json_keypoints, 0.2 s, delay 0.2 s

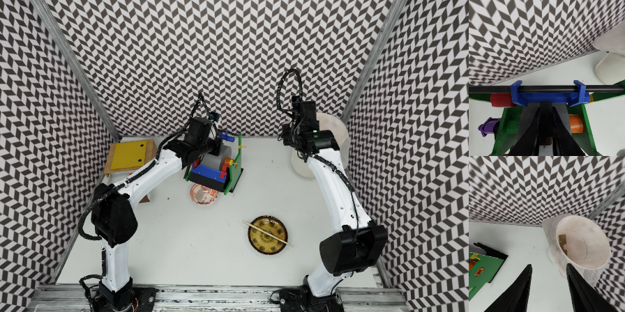R 465 -267 330, 79 -12 -60, -1 -98 18, 50. L 509 15 231, 75 -31 -58, -38 -92 1, 16. Camera -103 -68 887, 63 2 -78, 1 -100 -1
{"right": {"points": [370.1, -252.6, 402.5, 465.3, -232.3, 324.0, 464.7, -301.4, 336.9]}, "left": {"points": [419.2, 52.8, 301.0, 502.3, -1.4, 231.2, 515.8, 31.5, 230.9]}}

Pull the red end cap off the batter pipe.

{"right": {"points": [333.0, -219.7, 401.2, 421.2, -181.6, 321.0, 427.0, -252.5, 325.3]}, "left": {"points": [381.3, 72.1, 316.3, 467.6, 25.0, 246.7, 475.3, 43.5, 246.6]}}
